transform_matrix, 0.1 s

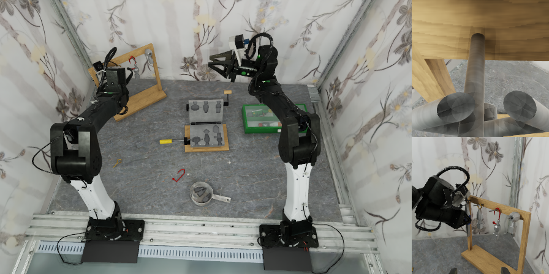R 508 -18 342, 13 99 9, 99 -13 0, 31. L 505 396 190, 68 55 -49, 63 -78 0, 20. Camera -149 -6 903, 53 0 -85, 3 -100 1
right matrix: -0.014 0.992 0.128 0.508 -0.086 -0.129 0.988 -0.018 0.996 0.003 0.087 0.342; gripper: 0.031
left matrix: 0.386 0.627 0.677 0.505 0.309 -0.779 0.545 0.396 0.869 -0.001 -0.495 0.190; gripper: 0.020

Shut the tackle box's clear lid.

right matrix: -0.013 0.992 0.129 0.508 -0.086 -0.129 0.988 -0.018 0.996 0.002 0.087 0.342; gripper: 0.030
left gripper: 0.043
